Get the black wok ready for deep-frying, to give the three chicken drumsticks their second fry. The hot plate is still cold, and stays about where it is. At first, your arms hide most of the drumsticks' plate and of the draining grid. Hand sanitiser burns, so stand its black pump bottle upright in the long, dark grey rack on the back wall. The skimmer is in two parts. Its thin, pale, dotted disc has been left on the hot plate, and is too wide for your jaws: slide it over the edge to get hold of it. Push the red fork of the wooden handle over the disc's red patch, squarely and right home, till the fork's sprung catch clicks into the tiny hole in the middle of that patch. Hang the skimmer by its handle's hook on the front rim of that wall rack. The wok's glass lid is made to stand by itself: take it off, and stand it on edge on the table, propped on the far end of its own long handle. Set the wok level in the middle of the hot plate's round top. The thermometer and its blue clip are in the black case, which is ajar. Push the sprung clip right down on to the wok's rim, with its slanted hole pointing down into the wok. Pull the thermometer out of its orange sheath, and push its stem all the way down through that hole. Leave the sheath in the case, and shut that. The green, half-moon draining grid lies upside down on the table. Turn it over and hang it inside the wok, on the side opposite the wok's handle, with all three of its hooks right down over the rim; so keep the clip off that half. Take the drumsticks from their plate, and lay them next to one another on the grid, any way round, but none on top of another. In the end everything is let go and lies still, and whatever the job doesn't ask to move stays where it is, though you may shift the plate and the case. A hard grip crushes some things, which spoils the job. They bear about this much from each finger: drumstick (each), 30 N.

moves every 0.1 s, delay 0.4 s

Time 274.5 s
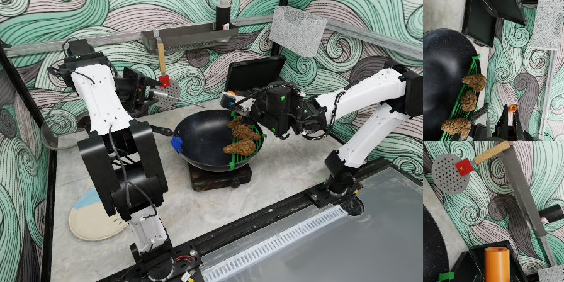C539 R517593414450502587534408521018 L458580402560541569531409526044

R486506534487506509500 L467516474505495514490
R488505526490505506500 L477511481504497512490
R489509524490505506500 L479510481504497511490
R490510526489505506500 L477511480503496511490
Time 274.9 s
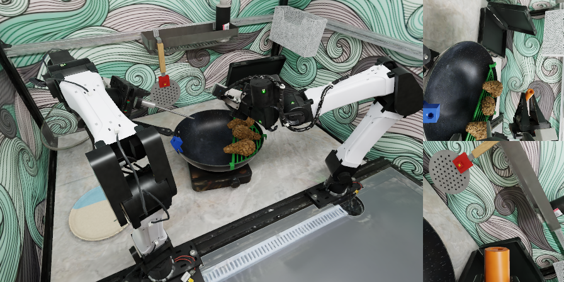C539 R512595422456508589543415529018 L448584394550544575541412525044

R490511534487507508500 L469514475503492511490
R493508528490506506500 L477510482503495509490
R494512530489507507500 L497513493502499507490
R495515534487508508500 L512515503502502505490
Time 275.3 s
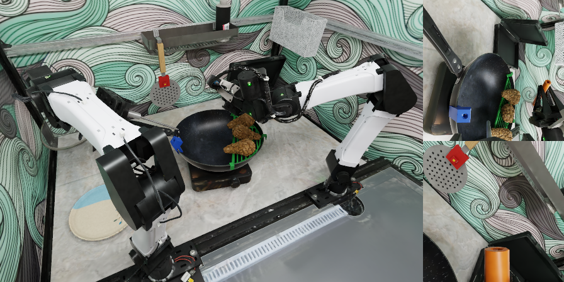C539 R508597430461514591551421534018 L439587387539547579548416526044

R495513534488508508500 L515514506502502504490
R498516537487510509500 L507505506502501503490
R500519537486510510500 L498498506502499503490
R500516533487509509500 L495498505
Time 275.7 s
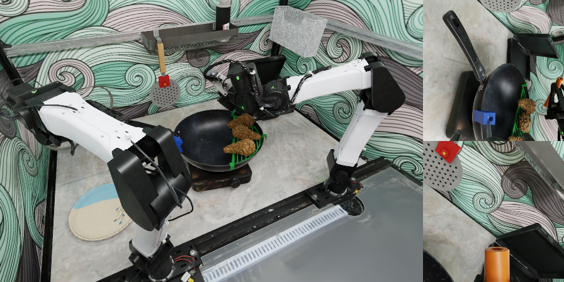C539 R507600438467521592561430538017 L434593382531548582551419528044

R503519536487511509500 L497499504
R504521536486512510500 L499499503
R503518531488510508500 L500499503
R507521533487511508500 L500499502
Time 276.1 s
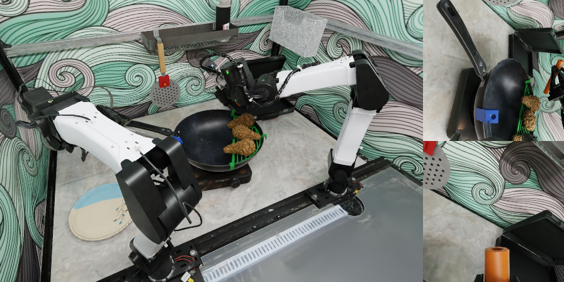C539 R506604449475529592571441538017 L437594383530548582553420527044

R510523534486512509500
R508519529489510508500
R512522531488512508500
R513525532487513509500
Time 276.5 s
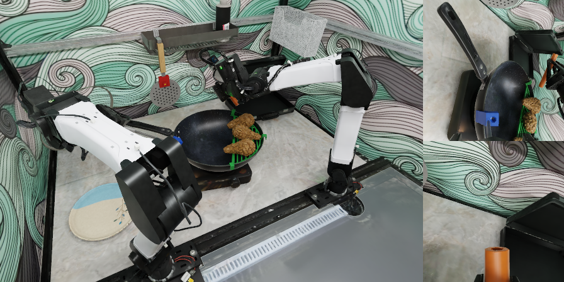C539 R507608458481536591580451535017 L436594384530548582554420527044

R510520527489511507500
R515523530488513508500
R518526530487514508500
R513522525489512507500
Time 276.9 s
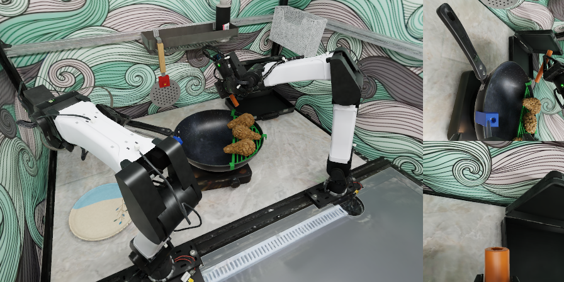C539 R509612466488544589588463530017 L436594384530548583554420527044

R518525527489514508500
R521527526488515508500
R516522521490512506500
R521524524489514507500
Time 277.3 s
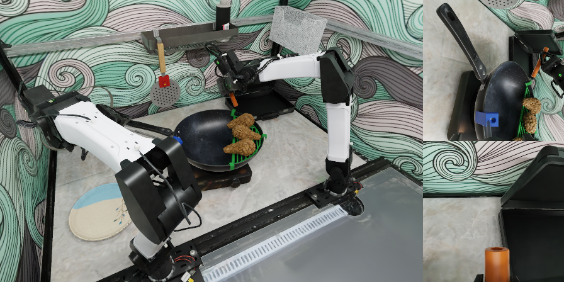C539 R513617476496552585595476519017 L436594384530548583554420527044

R524527525488516508500
R518523520490512506500
R523526521489515507500
R526529520488516508500
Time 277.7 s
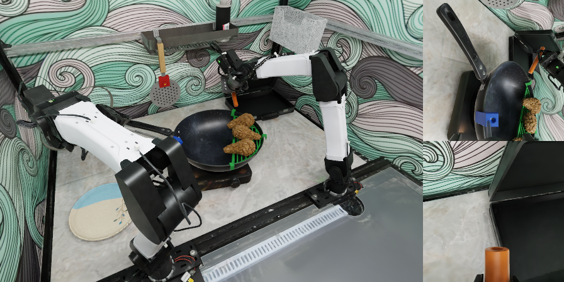C539 R517622482502558581598484509017 L436594384530548583554420527044

R529531523488519510500
R535534525487521510500
R537535523486522509500
R536535520486523510500
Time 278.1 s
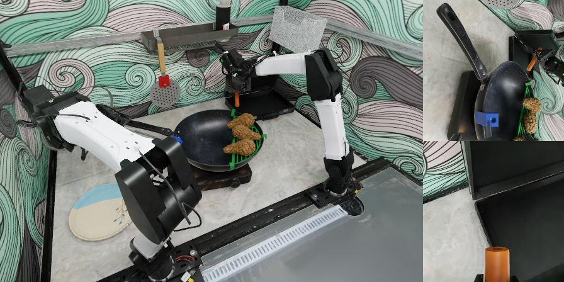C539 R523627490507566575600495495017 L436594384530548583554420527044

R536534516486523510500
R537535513486523510500
R538534513487522509500
R537534513489522509500
